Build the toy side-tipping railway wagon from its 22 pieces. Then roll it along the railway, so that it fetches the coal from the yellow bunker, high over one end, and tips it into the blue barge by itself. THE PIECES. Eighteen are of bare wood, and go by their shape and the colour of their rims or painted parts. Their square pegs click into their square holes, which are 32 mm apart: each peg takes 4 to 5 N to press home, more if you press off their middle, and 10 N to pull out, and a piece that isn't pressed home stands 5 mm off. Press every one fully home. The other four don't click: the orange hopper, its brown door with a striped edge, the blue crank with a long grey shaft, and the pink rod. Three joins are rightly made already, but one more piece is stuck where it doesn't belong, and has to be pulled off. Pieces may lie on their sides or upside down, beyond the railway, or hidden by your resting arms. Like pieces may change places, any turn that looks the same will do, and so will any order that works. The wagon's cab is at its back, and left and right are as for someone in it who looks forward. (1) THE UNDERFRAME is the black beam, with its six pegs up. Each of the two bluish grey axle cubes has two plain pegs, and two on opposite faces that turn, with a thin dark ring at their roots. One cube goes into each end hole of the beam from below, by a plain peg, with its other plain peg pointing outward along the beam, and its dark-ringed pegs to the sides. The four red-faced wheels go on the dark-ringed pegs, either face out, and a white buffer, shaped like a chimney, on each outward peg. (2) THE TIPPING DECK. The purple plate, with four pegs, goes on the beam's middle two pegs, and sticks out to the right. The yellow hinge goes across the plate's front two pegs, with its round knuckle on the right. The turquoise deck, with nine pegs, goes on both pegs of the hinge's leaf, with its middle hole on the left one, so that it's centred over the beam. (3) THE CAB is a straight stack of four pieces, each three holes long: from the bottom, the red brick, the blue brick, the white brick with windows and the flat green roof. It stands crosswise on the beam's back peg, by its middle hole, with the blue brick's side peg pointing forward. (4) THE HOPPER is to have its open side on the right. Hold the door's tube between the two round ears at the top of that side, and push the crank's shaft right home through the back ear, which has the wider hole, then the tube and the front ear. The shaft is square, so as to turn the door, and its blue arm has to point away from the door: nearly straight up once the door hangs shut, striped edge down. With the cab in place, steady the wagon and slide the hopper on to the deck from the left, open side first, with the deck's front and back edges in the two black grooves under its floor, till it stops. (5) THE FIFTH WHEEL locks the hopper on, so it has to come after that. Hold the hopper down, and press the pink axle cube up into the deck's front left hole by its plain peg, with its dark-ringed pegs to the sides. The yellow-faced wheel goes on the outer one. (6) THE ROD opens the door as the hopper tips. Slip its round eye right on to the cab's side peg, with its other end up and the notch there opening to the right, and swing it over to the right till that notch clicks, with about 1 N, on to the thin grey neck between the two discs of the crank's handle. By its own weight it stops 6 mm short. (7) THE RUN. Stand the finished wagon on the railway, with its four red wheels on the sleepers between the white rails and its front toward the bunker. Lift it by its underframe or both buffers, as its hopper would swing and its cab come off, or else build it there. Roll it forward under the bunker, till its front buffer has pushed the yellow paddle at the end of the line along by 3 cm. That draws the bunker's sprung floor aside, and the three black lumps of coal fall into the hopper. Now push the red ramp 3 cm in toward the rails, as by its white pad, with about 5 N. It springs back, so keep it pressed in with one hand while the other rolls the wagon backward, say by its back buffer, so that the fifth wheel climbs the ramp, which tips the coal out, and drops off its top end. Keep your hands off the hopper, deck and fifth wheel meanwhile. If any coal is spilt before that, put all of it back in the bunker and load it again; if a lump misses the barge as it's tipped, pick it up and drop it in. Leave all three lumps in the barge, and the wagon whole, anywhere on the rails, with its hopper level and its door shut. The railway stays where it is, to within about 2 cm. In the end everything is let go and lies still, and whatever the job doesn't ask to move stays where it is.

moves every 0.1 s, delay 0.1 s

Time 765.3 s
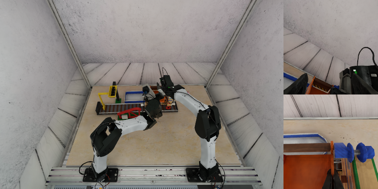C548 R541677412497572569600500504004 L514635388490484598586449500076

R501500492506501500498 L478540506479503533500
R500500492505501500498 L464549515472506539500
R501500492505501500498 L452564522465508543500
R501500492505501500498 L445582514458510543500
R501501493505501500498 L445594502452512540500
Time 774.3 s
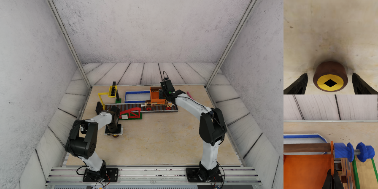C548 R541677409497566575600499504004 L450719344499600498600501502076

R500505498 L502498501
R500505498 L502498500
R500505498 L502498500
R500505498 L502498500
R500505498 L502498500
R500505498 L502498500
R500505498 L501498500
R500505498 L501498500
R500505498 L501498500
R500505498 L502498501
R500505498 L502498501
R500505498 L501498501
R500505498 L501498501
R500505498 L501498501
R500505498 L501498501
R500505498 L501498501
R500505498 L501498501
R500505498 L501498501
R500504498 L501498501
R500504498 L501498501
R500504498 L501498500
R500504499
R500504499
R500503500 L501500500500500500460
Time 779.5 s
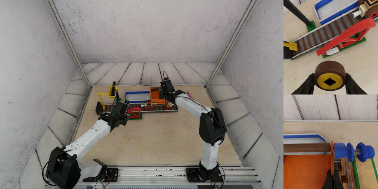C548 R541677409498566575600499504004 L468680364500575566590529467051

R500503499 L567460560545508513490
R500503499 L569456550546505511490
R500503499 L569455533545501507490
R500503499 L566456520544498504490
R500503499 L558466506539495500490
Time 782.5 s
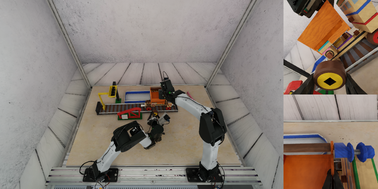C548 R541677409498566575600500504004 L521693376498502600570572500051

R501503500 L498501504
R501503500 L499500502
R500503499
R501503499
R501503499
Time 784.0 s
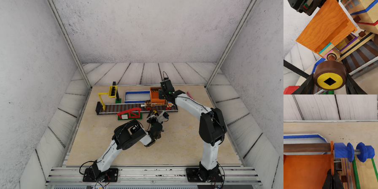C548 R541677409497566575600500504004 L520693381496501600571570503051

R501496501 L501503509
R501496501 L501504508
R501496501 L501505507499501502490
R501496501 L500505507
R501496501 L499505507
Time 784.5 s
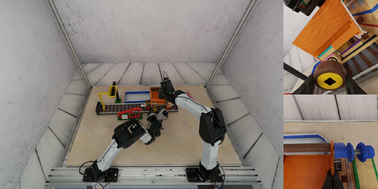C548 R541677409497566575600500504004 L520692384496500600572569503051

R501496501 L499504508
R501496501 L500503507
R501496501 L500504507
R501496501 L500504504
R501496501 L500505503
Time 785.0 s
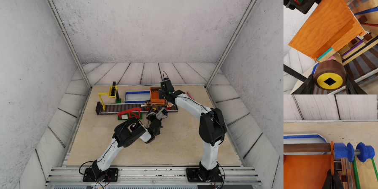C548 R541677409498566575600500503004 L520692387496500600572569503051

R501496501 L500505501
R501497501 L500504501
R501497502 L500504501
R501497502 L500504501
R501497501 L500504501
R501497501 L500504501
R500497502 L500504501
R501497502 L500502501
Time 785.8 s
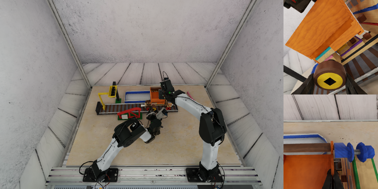C548 R541677409498566575600500503004 L520693387497500600571570502051

R501497502
R500497502
R500497502
R500497502
R500497502
R500497502
R500497502
R500497502
R500497502
R500497501
R500497501
R500497501
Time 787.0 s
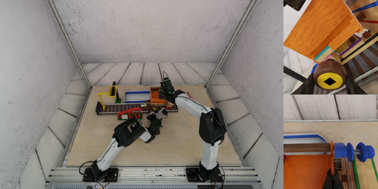C548 R541677409498567575600499503004 L520694387497501600571571501051

R500497501
R500497501
R500497501
R500499500 L500500501501501501490
R500501499499500500498 L500500503
L500500505
L500500506
L501499504
L501499503
R499502499 L500499503
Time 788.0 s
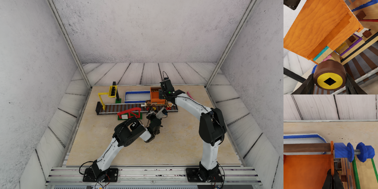C548 R542677409499567575600499503004 L520694388497501600569572501051

R499502499 L500499503
R499502499 L500499503
R499502499 L500499503
R498502499 L500499503
R498502499 L500499503
R498502499 L500499502
R498502499 L499499502
R498502499 L499499502
R498502499 L499499502
R498501499 L499499502
R499502499 L499499502
R499502499 L499499502
R499501499 L499500502
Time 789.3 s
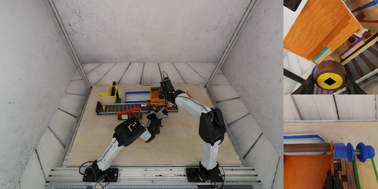C548 R542677409499567575600499502004 L520694388498500600570572501051

R499502499 L498500502
R498502499 L498500502
R499502499 L498500502
R499502499 L498500502
R499501499 L498500502
R499502499 L498500502
R499502499 L498500502
R499502499 L498500502
R499502499 L498500502
R499502500 L497497503
R500501500 L495495504501498499490
R501501501500500500498 L494493505501497498490
L493491506502497498490
L491489507502496497490
L491490507502496497490
L491490507502496497490
L491490506502496497490
L491490506502496497490
L491490506502496497490
L491490506502496497490
L491490506502496497490
L491490507502496497490
R500500501 L491490506502496497490
R500498501501500500498 L491490506502496497490
R500498501 L489488507502495496490
R500498501 L487485508503494495490
R500498501 L485483509504493495490
R500498501 L486484509503494495490
R500498501 L486484509503494495490
L486484508503494495490
R500498501 L486484508503494495490
R500498501 L486484508503494495490
L486484508503494495490
L486484508503494495490
L486484508503494495490
L486484508503494495490
L486484508503494495490
L486484508503494495490
L486484508503494495490
L486484508503494495490
L486484508503494495490
L486484508503494495490
L486484508503494495490
L486484508503494495490
R500499501 L492488506502497496490
L497492505501499498490
R500500501 L501494504501501498490
L503496503500502499490
L505498502500503500490
R501500501 L508499501499504500490
L509500501499504501490
L511501501499506501490
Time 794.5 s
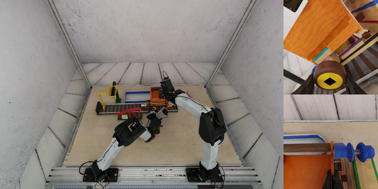C548 R542677409499567575600499503004 L520694389499500600570572501051

L514501500499507501490
L515501500499508501490
L515501500499507501490
L513498500499506500490
L512498500499505500490
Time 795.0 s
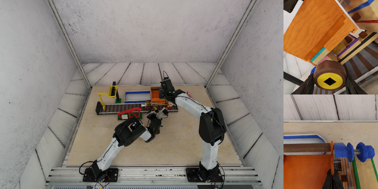C548 R542676409499566575600498503004 L521694389501501600569572499051

L511498500499505500490
L511498500499505500490
L511498499499506500490
L511498499500506500490
L511498499500505500490
R501499500 L508498498500503499490
R502497500 L505498497500500499490
R502495501501501500498 L502498496500498499490
R502494501 L501498496500497499490
R501494500 L500497496
R501494500 L499496496
R501494500 L500496496
R502495501 L500496496
R502494501 L500496496
R501494500 L500496496
R501495500 L500496496
R501495500 L500496496
R501495500 L500496496
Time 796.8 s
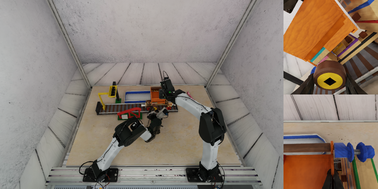C548 R542676409499566575600499503004 L521694389500501600569573499051

R501495500 L500496496
R501495500 L501496497
R502494501 L501496497
R501495501 L502496497
R501495501 L502496496
R501495500 L502496496
R501494501 L502496497
R501494501 L502496497
R501495500 L502496497
R501495500 L502496497
R501495500 L502496496
R501495501 L501496497
R501495500 L501496498
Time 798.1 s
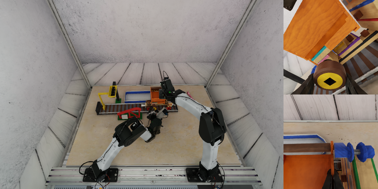C548 R542677409499566575600498503004 L521695389498501600569573500051

R501495501 L501496498
R501495501 L501496498
R501495501 L501496498
R500495500 L501496498
R500495500 L501496498
R500498500 L501495498
R501500499499500500498 L501495498
R500503498 L501496498
R500506497498499499498 L500498498
R500505497 L501500498
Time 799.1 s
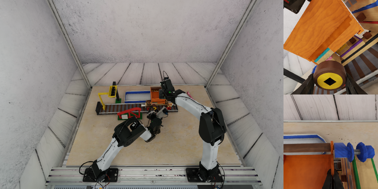C548 R542677409499567575600498503004 L521693389497501600570572501051

R501505497 L501500498
R501505497 L500501498
R500505497 L500501498
R500505497 L501501498
R500505497 L500501498
R500505497 L500501498
R501505497 L501501498
R501505498 L501501498
R501505497 L501501498
R500505497 L501501498
R500505497 L500501498
R500505497 L500501498
R501505497 L500501498
R501505498 L500501498
R501505497 L500502498
R500505497 L499502499
R500505497 L499502499
R500505497 L499502499
R501505498 L499502499
R501505497 L499502499
R500505498 L499502499
R500505497 L499502499
R500505497
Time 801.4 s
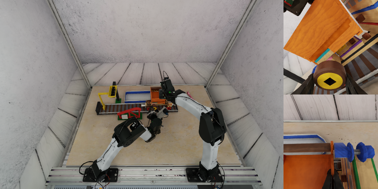C548 R542677409499566575600498503004 L521693388498501600570572501051

R500505498
R500505498
R501505498
R500502498499500500498 L499501502500499500490
R499499499 L497501503
R499498499500500500498 L497502503
R500498499 L497501506
L497501508
L498501507
L499501506
L499501506
L499501506
L499501506
L499501505
L500503503
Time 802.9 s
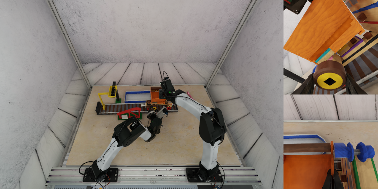C548 R542677409499566575600498503004 L520693389497501600569572501051

L500503503
L500503503
L500502503
L500502503
L500502503
L500502503
L501502501
L502501498
L503501495
L503502496
L503503496
L502503497
L502503497
L502503497
L502503497
L502503497
L501503498
L501503498
R499499501 L500502499
R499499501 L500502499
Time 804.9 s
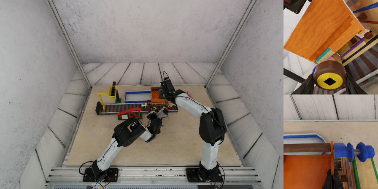C548 R542677409500567574600498502004 L521693388497501600569572501051

R499499501 L500502499
R499499501 L501502499
R498499501 L500503499
R499499501 L500502499
R499499501 L501502499
R498499501 L501503499
R498499501 L501503499
R499499501 L501503499
R498499501 L501502499
R499499501 L501502499
R499499501 L501502499
R498499501 L501503499
R498499501 L501503499
R498499501 L501502499
R499499501 L501502499
R499499501 L501502499
R499501500 L502503498501501500490
R500503499499500500498 L503504498
R500503499 L503504498
R500503499 L502502498
R499503499
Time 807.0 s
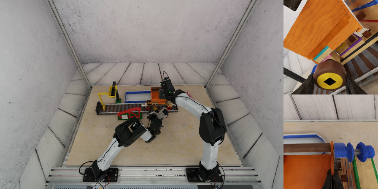C548 R542677409500567574600498502004 L521694388497501600570572501051

R500503499
R500503499
R500503499
R500503499
R499503499
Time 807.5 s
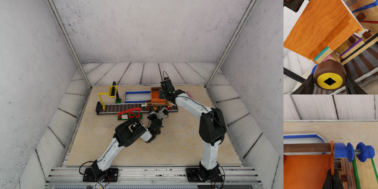C548 R542677409500567574600498502004 L521694388497500600570571502051

R500503499
R500503499
R500503499
R500503499
R500503499
R500503499
R500503499
R500503499
R500503499
R500503499
R500503499
R499503499
R500503499
R500503499
R500503499
R500503499
R500503499
R500502499 L498501502
L497501503
L497501506
R500502500 L497501508
L498500507
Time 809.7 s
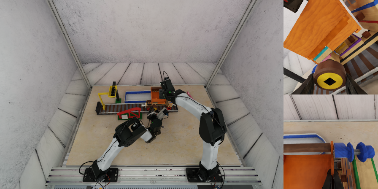C548 R542677409500567574600498502004 L521694387497500600569572502051

L498499506
L498497506
L498497506
L498497506
L498497506
L498497506
L498498505
L498499503
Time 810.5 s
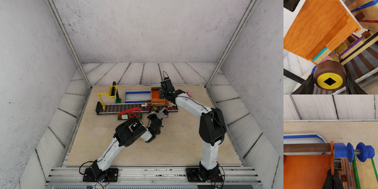C548 R543677409500567574600498502004 L521694388498500600569572501051

L498499503
L498499503
L498499503
L499499503
L499499503
L499499503
L499499503
L499500503
L499499503
L499499503
L499499503
L497497503501499500490
R499502501 L495495504501498500490
R499502501 L493493505501497499490
R499502501 L491492506502497498490
R499502500 L489490507502496498490
R500502501 L490490507502496498490
R500502500 L490490506502496498490
R500502500 L490490506502496498490
R499502500 L490490506502496498490
R499502500 L490490506502496498490
R499502500 L490490506502496498490
R500502500 L490490506502496498490
R500502500 L490490506502496498490
R500502500 L490490506502496498490
R500502500 L490490506502496498490
R500502500 L490490506502496498490
R500502500 L491490506502496498490
R499502500 L491490506502496498490
R499502500 L491490506502496498490
R499502500 L491490506502496498490
R500502500 L491490506502496498490
R500502500 L491490506502496498490
L491490506502496498490
R500502500 L491490506502496498490
R500502500 L490490506502496498490
R500502500 L490491506502496498490
R500502500 L491490506502496498490
R500502500 L491491506502496498490
R500502500 L490491506502496498490
L490491506502496498490
L491491506502496498490
L491491506502496498490
R499501500 L489492506501496498490
R499500501500500500498 L488493506501495499490
L485491507501494498490
L483490508502493498490
L481489509502492497490
L481489509502492497490
L481489509502493497490
L481489509502493497490
L481489508502493497490
L481489508502493497490
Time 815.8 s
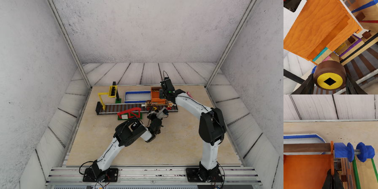C548 R543677409500567574600499502004 L521694389498500600570572502051

L482489508502493497490
L482489508502493497490
L482489508502493497490
L484488508502494497490
L485488507502494497490
L481484509502492496490
L476481510503490494490
L476481510503490494490
L477481510503491495490
L477481510503491495490
L477481510503491495490
L477481510503491495490
L477481510503491495490
L477481510503491495490
L477481510503491495490
R501497501501500500498 L480483509503492496490
R501495502502501500498 L483484508502493496490
R501495502 L483484508502493496490
R501495502 L481482509503492495490
R501495502 L479480509503491495490
R501495502 L476478510504490494490
R501495502 L474476511504489493490
R501496502 L473475511505489493490
R501496502 L473475511505489493490
R501496502 L474475511504489493490
R501496502 L474475511504489493490
R501496502 L474475511504489493490
R501496502 L474476511504489493490
R501496502 L474475511504489493490
R501496502 L474475511504489493490
R501496502 L474476511504489493490
R501496502 L474476511504489493490
R501496502 L474476511504489493490
R501496502 L474475511504489493490
R501496502 L474476511504489493490
R501496501 L474475511504489493490
R501496501 L474476511504489494490
R501496501 L474476511504489494490
R501496501 L474476511504489494490
R501497501 L474476511504489494490
R501497501 L474476511504489494490
R501497501 L474476511504489494490
R501497501 L474476511504489494490
R501497501 L474476511504489494490
R501497501 L474476511504489494490
R501497501 L474476511504489494490
R501497501 L474475511504489494490
R501497501 L474476511504489494490
R501498501 L480480508503492495490
R500500500500500500498 L484484505502494497490
L488487503501495498490
R500501500 L490490502500496498490
R500502499 L492491501500497499490
R499503499499500500498 L494493500500498500490
R499503499 L496495499499499501490
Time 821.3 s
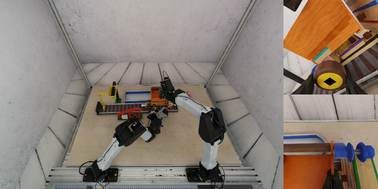C548 R542676409500567574600498502004 L521694389497500600570571502051

R499504499 L498497498499500501490
R499504499 L500498497498500502490
R499504499 L500498497
R499504499 L499498497
R499504499 L499496497
R500504499 L498495497
R499504499 L499495497
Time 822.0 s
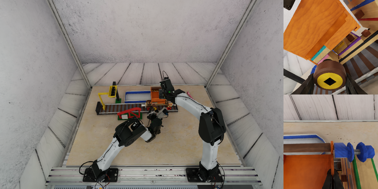C548 R542676409500567574600498502004 L521695389497501600569572501051

R499504499 L498495497
R499504499 L498495497
R499504499 L498495497
R500504499 L498495497
R499504499 L498495497
R500504499 L498495497
R499504499 L499495497
R500504499 L498495497
R500504499 L499494497
R499504499 L498494497
R500504499 L498494497
R499504499 L498494497
R500504499 L498494497
R500504499 L498494497
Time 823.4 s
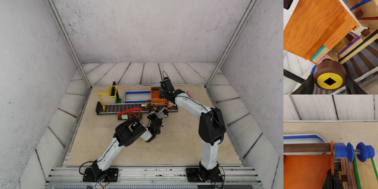C548 R542676409500567574600498502004 L521695389497502600569573500051

R500504499 L499494497
R499504499 L499494498
R500504499 L500496498
R500504499 L500498498
R500504499 L500499498
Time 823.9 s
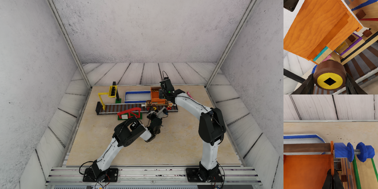C548 R542676409500567574600498502004 L521694389497502600569573500051

R500504499 L501498498
R500504499 L500498498
R500504499 L500498498
R499504499 L500498498
R500501499 L501498499
R501499499500500500498 L501498500
L501499502
L500498504
L500498504
L500499504
L500498504
L500498504
L500498504
L500498504
L500498504
L500498504
L500498504
L501498504
R501497499 L500495504502501498490
R502495500501501500498 L500491504503501497490
R502495500 L500488505503501496490
R501495500 L500486506504501495490
R502496500 L500486506504501495490
R502495500 L500486505504501495490
R502495500 L500486505504501495490
R501495500 L500486505504501495490
R501495500 L500486505504501495490
R501495500 L500486506504501495490
R501496500 L500486506504501495490
R501495500 L500486505504501495490
R502496500 L500486505504501495490
R502496500 L500486505504501495490
R502496500 L500486505504501495490
R501496500 L500486506504501495490
R501496500 L500486506504500495490
R501496500 L500486505504500495490
R502496500 L500486505504501495490
R502496500 L500486506504500495490
R502496500 L500486505504501495490
R501496500 L500486505504501495490
R501496500 L500486505504500495490
R501496500 L500486505504501495490
R501496500 L500486505504501495490
R501496500 L500486505504501495490
R501496500 L500486505504500495490
R502496500 L500486506504500495490
R502496500 L500486506504501495490
R501499499500500500498 L500485505504501495490
R500502498499500500498 L501485505504501495490
R500504498 L501485504504501495490
R500503498 L501482505505501494490
R500503498 L501479506506501493490
R500503498 L501476506507501492490
R501503499 L501475506507501492490
R501503499 L501476506507501492490
R501503499 L501476506507501492490
R500503499 L501476506507501492490
R500503498 L501476506507501492490
R500503499 L501476506507501492490
R501503499 L501476506507501492490
R501503499 L501476506507501492490
R500503499 L501476506507501492490
R500503498 L501476506506501492490
R500503498 L501476506506501492490
R501503499 L501476506506501492490
R501503499 L501476506506501492490
R500503499 L501476506506501492490
R500503498 L501476506506501492490
R500503498 L501476506506501492490
R500503499 L501476506506501492490
R500503499 L501476506506501492490
R501503499 L501476506506501493490
R501503499 L501476506506501493490
R500503499 L501476506506501493490
R500503498 L501476506506501493490
R500503498 L501476506506501493490
R500503499 L501476506506501493490
R501503499 L501476506506501493490
R501503499 L501476506506501493490
R501503499 L499483506505500495490
R500502499 L497488505503499497490
L496492505502499498490
R500501499 L495495505502498499490
L494498505501498500490
R500501500 L493501505500498501490
R500500500 L493502505
L490503506499497502490
L487504507499496502490
L488504507499496502490
L488504507499496502490
L488504507499496502490
L488504507499496502490
L488504507499496502490
L488504507499496502490
L488504506499496502490
L488504506499496502490
L488504506499496502490
L488504506499496502490
R500503499 L494501502500498500490
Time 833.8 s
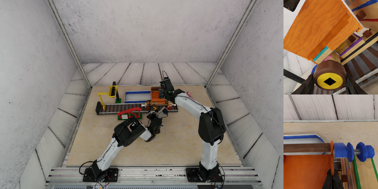C548 R542676409501567574600498501004 L521694389498502600569572500051

R501505499498500499498 L500499499500501499490
R501505499 L501499494
R500505499 L501499490
R500505498 L501500486
R501505499 L501500483
R501505499 L502500481
R501505499 L502499483
